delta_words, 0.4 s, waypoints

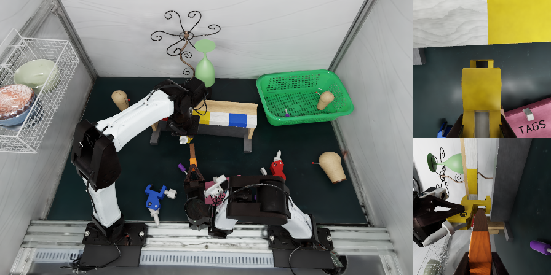R -44 743 352, -11 0 99, 1 100 0, 22. L -72 698 467, 3 99 17, 99 -1 -14, 32. Camera 861, 0 84 54, 100 0 0

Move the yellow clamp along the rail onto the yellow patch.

R right 17 near 1 tipleft 1 close 22 L right 28 up 12 near 7 tipaway 1 ccw 2 close 32
